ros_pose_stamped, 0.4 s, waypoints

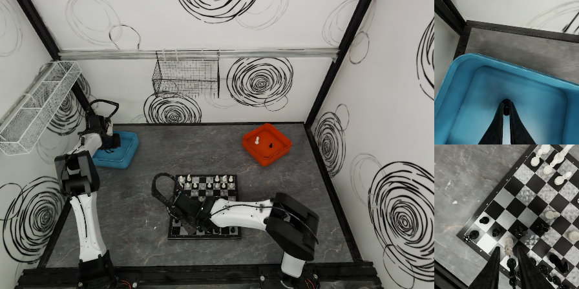R 193 28 62, 33 27 -91, 63 -78 0, 26. L 605 441 32, 57 9 -82, 15 -99 0, 10. Camera -135 -55 896, 64 -2 -77, -2 -100 0
right_pose: {position: {x: 0.1932, y: 0.0282, z: 0.0624}, orientation: {x: -0.921, y: -0.325, z: -0.204, w: 0.072}}
right_gripper: {position: 0.0260}
left_pose: {position: {x: 0.6047, y: 0.4412, z: 0.0318}, orientation: {x: -0.951, y: -0.074, z: -0.299, w: 0.022}}
left_gripper: {position: 0.0100}

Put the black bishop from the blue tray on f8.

right_pose: {position: {x: 0.2035, y: 0.0204, z: 0.1149}, orientation: {x: -0.921, y: -0.323, z: -0.205, w: 0.072}}
right_gripper: {position: 0.0262}
left_pose: {position: {x: 0.5988, y: 0.4354, z: 0.0828}, orientation: {x: -0.951, y: -0.069, z: -0.301, w: 0.024}}
left_gripper: {position: 0.0057}
